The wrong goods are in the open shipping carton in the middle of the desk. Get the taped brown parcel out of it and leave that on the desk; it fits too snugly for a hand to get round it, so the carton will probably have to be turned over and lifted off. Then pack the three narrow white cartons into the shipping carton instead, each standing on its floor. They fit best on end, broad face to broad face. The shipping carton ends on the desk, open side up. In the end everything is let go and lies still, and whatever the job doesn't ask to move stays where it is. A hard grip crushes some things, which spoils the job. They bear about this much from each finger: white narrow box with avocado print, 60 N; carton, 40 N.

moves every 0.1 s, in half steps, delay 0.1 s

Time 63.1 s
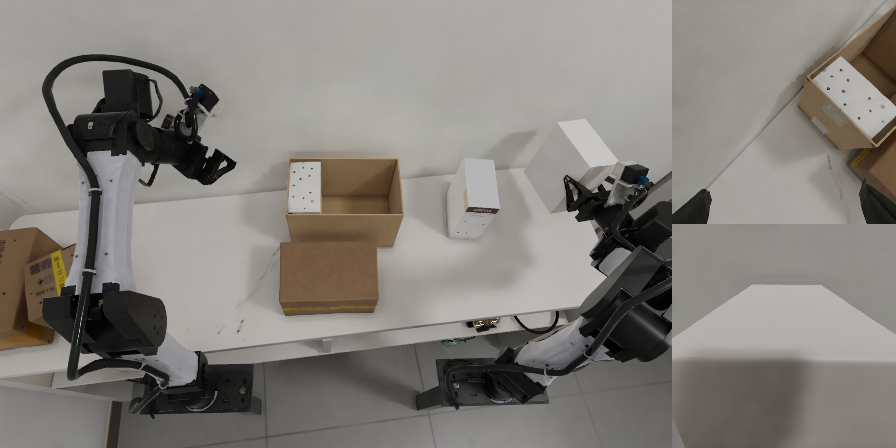C563 R636684371479508597598506521066 L444657365543576549576499436091

R454584519510474501500
R453576521508476501500
R466570514504482502500
R479560508500488504500
R487552505500492504500
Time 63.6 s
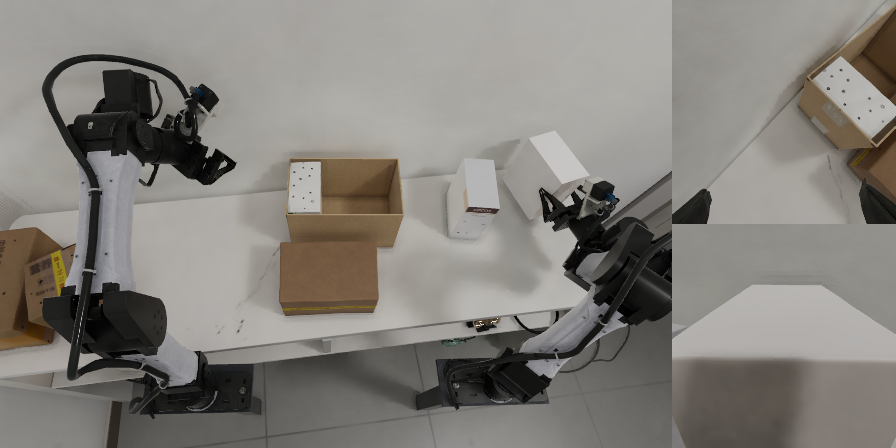C563 R630698374467501595595500533066 L444658365543576549576499436091

R489544505500494504500
R489536505498494504500
R489532505498496504500
R491528505
R493530505
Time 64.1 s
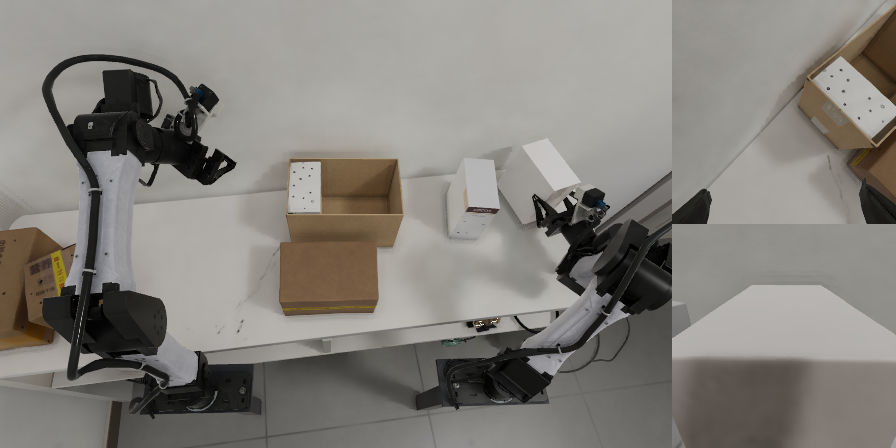C563 R629704374466500594594500534066 L444658365543576549576499436091

R495532506498496504500
R495530506
R495524506
R495516506
R497510506
